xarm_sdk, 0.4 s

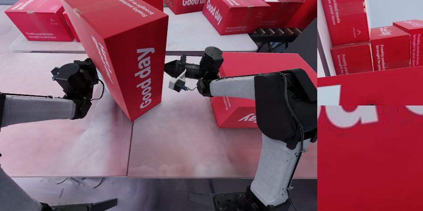R 481 -51 204, 22 98 2, 10 -4 99, 0. L 543 251 190, 99 12 -1, 3 -13 99, 0. Camera 69 -4 555, 54 -6 -84, -6 -100 3
right.set_servo_cartesian([480.6, -50.5, 204.2, 88.8, -6.4, 167.6])
right.set_gripper_position(0)
left.set_servo_cartesian([543.5, 250.9, 189.8, 90.6, -7.8, 96.9])
left.set_gripper_position(0)

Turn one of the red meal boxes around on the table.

right.set_servo_cartesian([397.3, -23.8, 221.8, 89.2, -6.1, 167.9])
left.set_servo_cartesian([557.2, 192.9, 192.3, 90.6, -7.7, 80.8])
